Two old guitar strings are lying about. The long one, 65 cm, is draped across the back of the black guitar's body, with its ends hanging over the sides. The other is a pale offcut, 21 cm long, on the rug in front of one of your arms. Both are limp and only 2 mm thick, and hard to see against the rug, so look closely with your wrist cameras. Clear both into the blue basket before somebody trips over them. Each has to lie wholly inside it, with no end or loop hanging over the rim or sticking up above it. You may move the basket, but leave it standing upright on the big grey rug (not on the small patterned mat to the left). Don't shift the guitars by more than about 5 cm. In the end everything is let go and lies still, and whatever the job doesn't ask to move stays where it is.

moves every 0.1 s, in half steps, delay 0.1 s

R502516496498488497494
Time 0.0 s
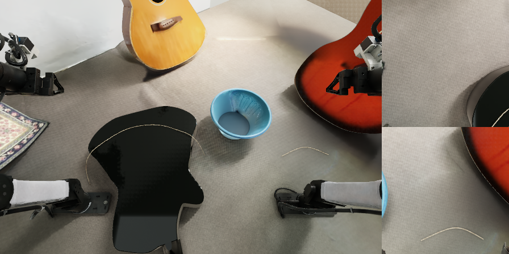C560 R613605345498588547600501501092 L393604343499590544600501500092

R503534491494474494494
R504558485491452487487
R504568481492432484489
R500578476489416481484
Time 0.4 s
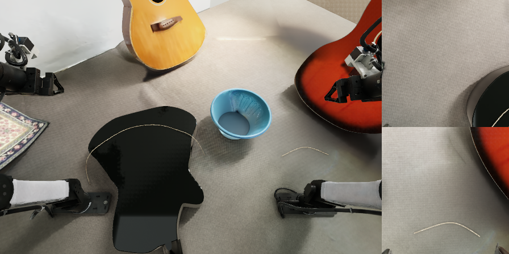C560 R614614343496592539599499513079 L393604343499590544600501500092

R500578476491406480489
R499580477491400480484
R502580477491398480489
R503586479489398481485
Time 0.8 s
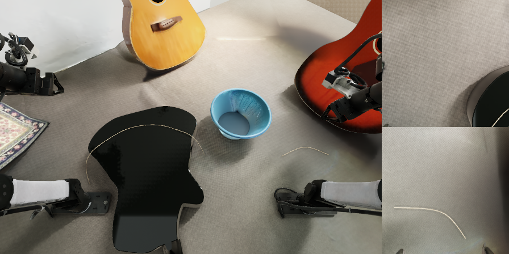C560 R615629338490596526585494553057 L393604343499590544600501500092

R507592478488398479489
R510604476485400478486
R514610474484400477491
R512618475482402476490
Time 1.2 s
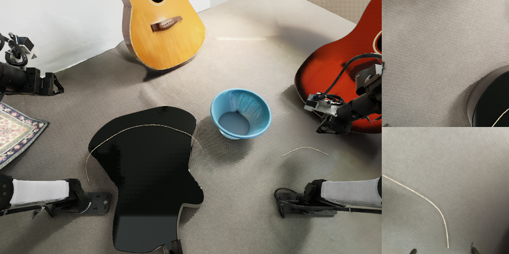C560 R616646334490599513550494586038 L393604343499590544600501500092

R512622475482406476494
R507602478485422481500
R507580481487438485500
R504542492493458490500
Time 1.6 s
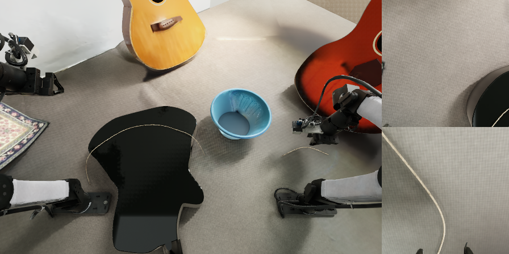C560 R618665330496600502512499599030 L393604343499590544600501500092

R502520496496474493500
R501504502498484497500
R498502504499490498500
R497502502500492500500
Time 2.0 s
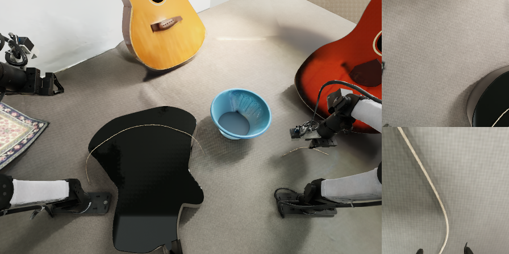C560 R619669329499600499501501600030 L393604343499590544600501500092

R498502504500492500500
R498502504500494500500
hold
hold
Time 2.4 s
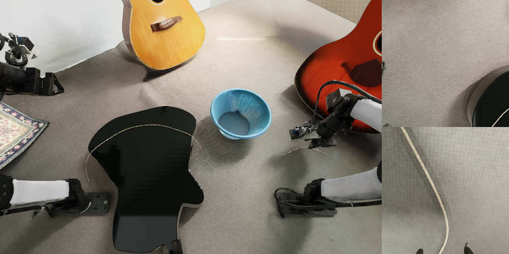C560 R618669329499600499497501600030 L393604343499590544600501500092

hold
hold
R500516500502494499500
R499534498502486499500
R498548489496484501500
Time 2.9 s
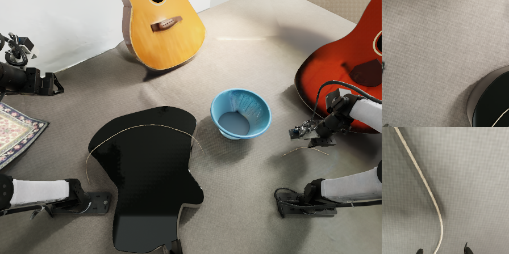C560 R619670331500600501495499600030 L393604343499590544600501500092

R497552485494486502500
R497544488496492501500
R497536488496496501500
R498520489
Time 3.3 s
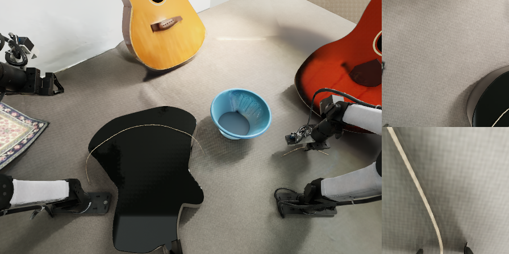C560 R619678330500600500489500599030 L393604343499590544600501500092

R499514491
R499514491
R498514489
R498514489
R498514489
R498514489
R498514489
R499514491496500501470
